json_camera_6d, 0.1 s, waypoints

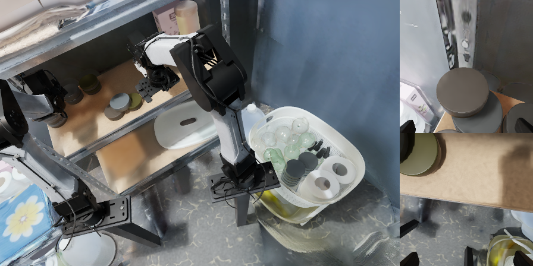R -143 -144 825, -10 28 95, 76 -59 26, 88. L -597 -136 883, -69 -18 70, 57 -73 37, 94. Camera 1046, -14 -52 -84
{"right": {"position": [-0.143, -0.144, 0.825], "rotation": [-0.637, -0.754, 0.159, 0.764, -0.592, 0.256], "gripper": 0.088}, "left": {"position": [-0.597, -0.136, 0.883], "rotation": [-0.446, -0.656, -0.610, 0.567, -0.734, 0.375], "gripper": 0.094}}

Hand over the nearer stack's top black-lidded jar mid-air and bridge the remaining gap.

{"right": {"position": [-0.029, -0.136, 0.824], "rotation": [-0.358, -0.858, 0.368, 0.933, -0.340, 0.116], "gripper": 0.086}, "left": {"position": [-0.597, -0.135, 0.883], "rotation": [-0.446, -0.657, -0.608, 0.564, -0.734, 0.379], "gripper": 0.095}}
